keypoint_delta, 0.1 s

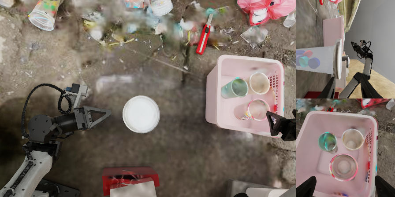R 548 605 53, -4 73 68, 100 -2 7, 93. L -17 673 52, 97 1 26, 0 -100 3, 41. Camera 856, 16 98 15, 99 -17 0

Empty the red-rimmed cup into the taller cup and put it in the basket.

R499503496486497495495506498 L500500500499495500500504500
